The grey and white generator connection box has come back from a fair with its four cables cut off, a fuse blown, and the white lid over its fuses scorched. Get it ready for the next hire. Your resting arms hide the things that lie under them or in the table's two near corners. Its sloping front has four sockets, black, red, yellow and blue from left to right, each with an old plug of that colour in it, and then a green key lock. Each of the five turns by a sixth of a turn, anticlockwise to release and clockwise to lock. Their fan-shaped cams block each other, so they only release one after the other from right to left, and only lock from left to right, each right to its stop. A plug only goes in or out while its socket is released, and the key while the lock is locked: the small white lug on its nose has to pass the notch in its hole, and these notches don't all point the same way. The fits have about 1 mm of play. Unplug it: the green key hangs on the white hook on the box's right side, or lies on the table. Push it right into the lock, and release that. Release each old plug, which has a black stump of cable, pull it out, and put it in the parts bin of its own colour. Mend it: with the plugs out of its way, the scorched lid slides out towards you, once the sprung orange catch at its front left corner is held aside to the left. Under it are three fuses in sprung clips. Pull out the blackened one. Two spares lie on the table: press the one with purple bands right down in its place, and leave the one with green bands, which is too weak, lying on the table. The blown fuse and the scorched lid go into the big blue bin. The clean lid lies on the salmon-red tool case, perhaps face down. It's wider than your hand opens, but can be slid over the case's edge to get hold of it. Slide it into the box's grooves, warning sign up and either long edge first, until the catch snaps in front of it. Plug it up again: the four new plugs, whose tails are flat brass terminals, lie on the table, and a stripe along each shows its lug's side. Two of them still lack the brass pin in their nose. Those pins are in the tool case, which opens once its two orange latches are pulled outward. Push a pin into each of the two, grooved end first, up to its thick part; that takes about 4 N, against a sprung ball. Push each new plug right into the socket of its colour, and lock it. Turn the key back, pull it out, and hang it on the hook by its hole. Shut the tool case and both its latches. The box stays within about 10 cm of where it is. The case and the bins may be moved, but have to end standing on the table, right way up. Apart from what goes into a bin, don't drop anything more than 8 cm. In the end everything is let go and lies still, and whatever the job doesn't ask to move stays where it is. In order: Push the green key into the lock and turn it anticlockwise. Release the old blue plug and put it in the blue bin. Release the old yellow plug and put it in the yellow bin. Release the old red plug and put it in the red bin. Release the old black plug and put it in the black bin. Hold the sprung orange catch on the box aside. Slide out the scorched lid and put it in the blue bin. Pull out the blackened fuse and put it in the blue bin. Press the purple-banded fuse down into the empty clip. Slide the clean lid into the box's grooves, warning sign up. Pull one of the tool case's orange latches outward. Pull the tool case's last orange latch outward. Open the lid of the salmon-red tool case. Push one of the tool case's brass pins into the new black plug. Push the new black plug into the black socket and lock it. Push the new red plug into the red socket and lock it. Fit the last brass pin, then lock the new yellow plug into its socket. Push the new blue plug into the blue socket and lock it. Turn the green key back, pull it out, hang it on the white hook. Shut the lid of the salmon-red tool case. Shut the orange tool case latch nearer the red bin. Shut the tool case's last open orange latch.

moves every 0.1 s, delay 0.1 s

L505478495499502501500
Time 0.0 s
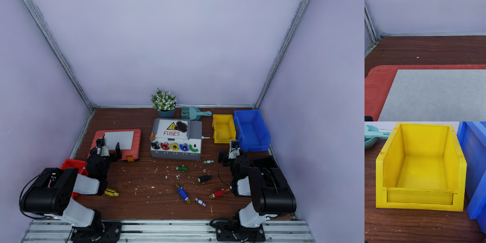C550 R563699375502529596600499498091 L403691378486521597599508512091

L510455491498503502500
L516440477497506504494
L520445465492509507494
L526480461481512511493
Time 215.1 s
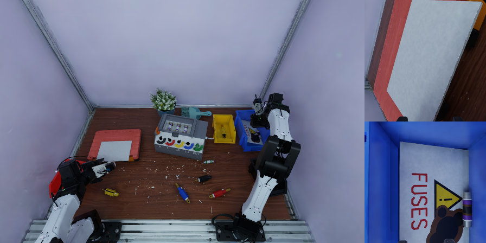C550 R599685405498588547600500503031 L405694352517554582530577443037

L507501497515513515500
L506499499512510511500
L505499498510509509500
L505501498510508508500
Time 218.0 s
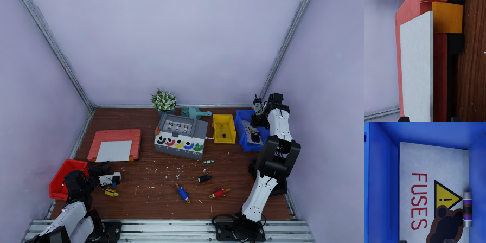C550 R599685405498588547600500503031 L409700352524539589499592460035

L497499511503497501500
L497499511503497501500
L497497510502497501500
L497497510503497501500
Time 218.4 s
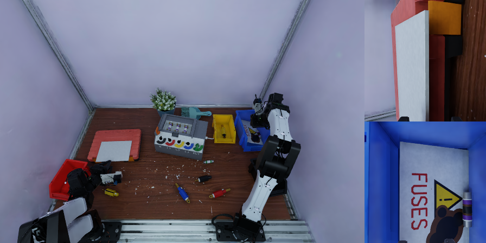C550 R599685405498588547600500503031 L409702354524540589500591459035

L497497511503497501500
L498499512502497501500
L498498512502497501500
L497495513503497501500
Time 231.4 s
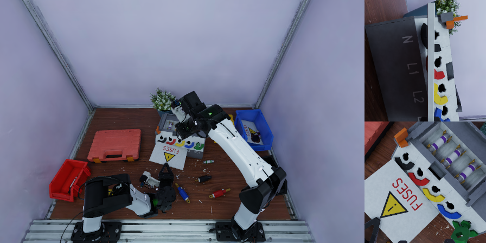C550 R499647367468582547583500556031 L480692350498506600518402507004

L511462512507500480497
L511462512507501480497
L510462511507501480497
L510462511507501480497
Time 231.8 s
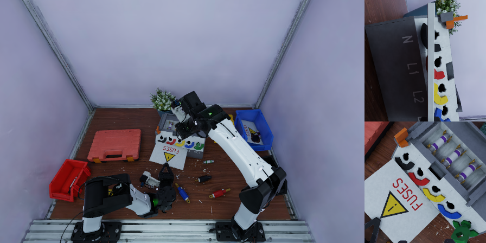C550 R499647367468582547583500556031 L480692350498506600519402507004

L510464506507501481497
L511465500507501482497
L510468495507502482497
L509470490507502483497
L509464491508501478497
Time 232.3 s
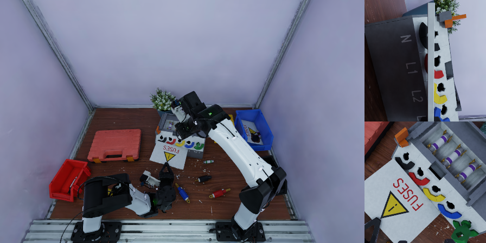C550 R499647367468582547583500556031 L480691350498506600519402506004

L509459492509500474497
L507454495510499470497
L506450497510498468497
L505450501510498470497
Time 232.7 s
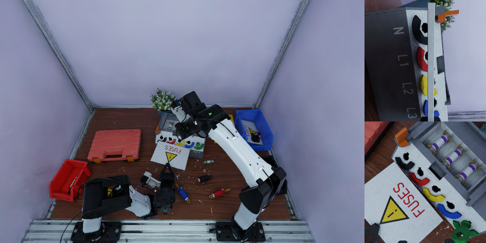C550 R499647367468582547583500556031 L482688348501504600512401503004

L505450505509498473497
L504454508507498477497
L503456510506499480497
L502462508506499482497
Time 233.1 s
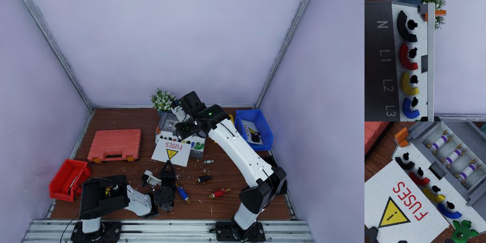C550 R499647367468582547583500556031 L483682349500501600502400501004

L503468505506500483497
L505473501506501483497
L505474500506502484497
L505474500506501484497
L505474500506501484497
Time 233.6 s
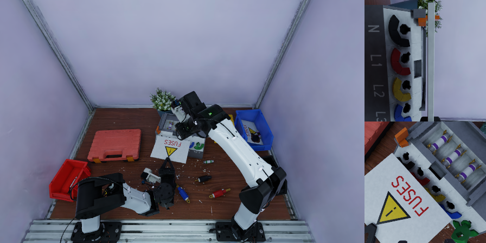C550 R499647367468582547583500556031 L483680351498500600500400500004

L505475500505501484497
L503479500504501486497
L501483499504501489497
L500488499503501490497
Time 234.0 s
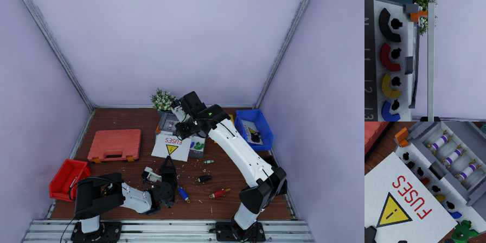C550 R499647367468582547583500556031 L484676351499498600494400498004

L500492499502501492497
L500495499501501495497
L500497500501500497497
hold
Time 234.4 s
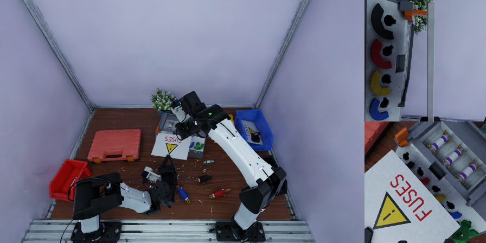C550 R499647367468582547583500556031 L484674351499496600487401496004

hold
L501502500
L501503500
L501503500
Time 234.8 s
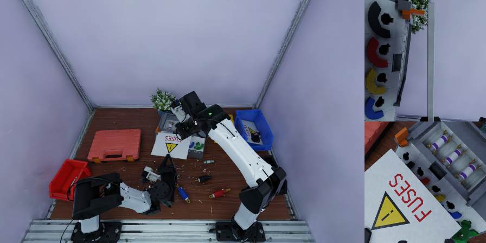C550 R499647367468582547583500556031 L484673351499496600485401496004

L501503500
L500503500
L500504500
L500504500
L500504500
L500503500
L500503500
hold
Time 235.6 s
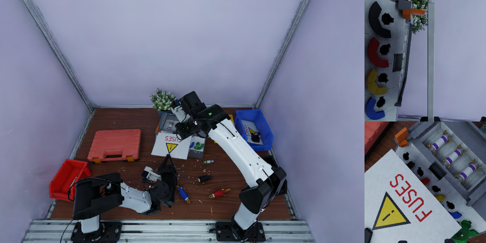C550 R499647367468582547583500556031 L484673351499496600486401496004

hold
hold
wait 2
L499503501498500502497
L498506503497500504497
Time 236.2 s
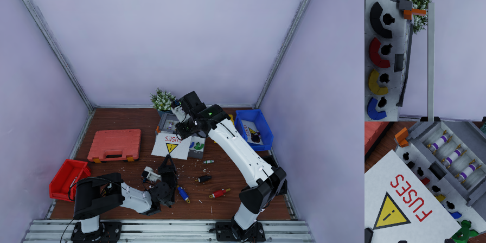C550 R499647367468582547583500556031 L484674351499496600487401496004

L498508503496500506497
L498507503496500506497
L497505504496500505497
L496504505496500504497
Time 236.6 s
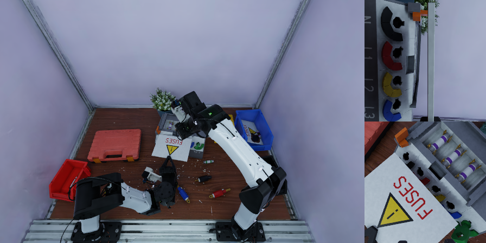C550 R499647367468582547583500556031 L484678351499500600496400500004

L497502506496500503497
L498500506497500502497
L499498505
L498497505
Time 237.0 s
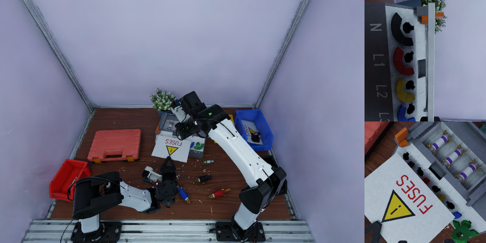C550 R499647367468582547583500556031 L484681352498504600503400504004

L499497506499500498497
L499498507
L500499508
L499499506500500497497
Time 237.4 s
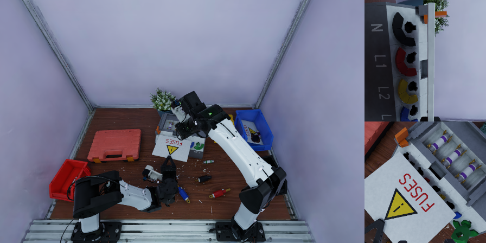C550 R499647367468582547583500556031 L484681354499505600505400505004

L499499504
L499500503
L499500502
L499500502
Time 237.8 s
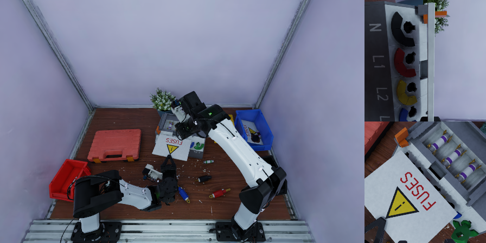C550 R499647367468582547583500556031 L484681355499505600504400505004

L499500502
L499500502
hold
hold
hold
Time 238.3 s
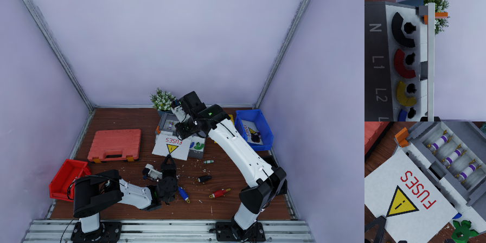C550 R499647367468582547583500556031 L484681355499505600502400505004

hold
L501500502
L501500504
L501501506
L501501506
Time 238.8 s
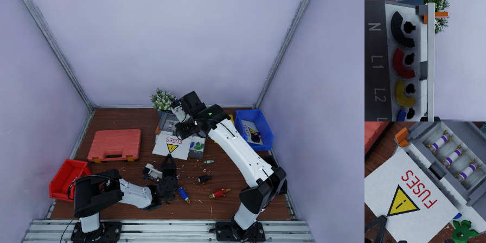C550 R499647367468582547583500556031 L484681356499505600502400505004

L502501506
L503500506
L503500504
L502499502
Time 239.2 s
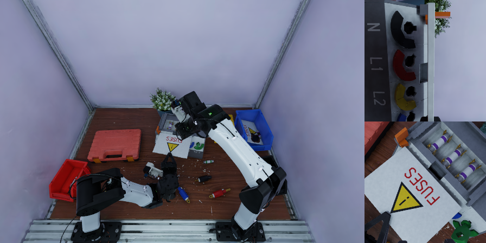C550 R499647367468582547583500556031 L484682358498505600501400505004

hold
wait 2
L498499502501499501497
L497498503
L496498504501498501497
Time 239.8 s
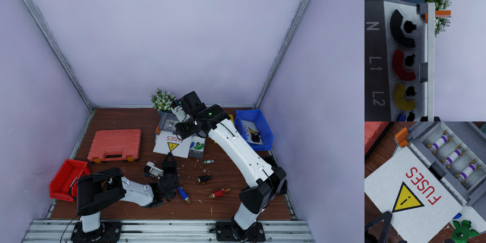C550 R499647367468582547583500556031 L484682358499505600502400505004

L496498503
L495499504501497500497
L495499504501497500497
L494499504501497500497
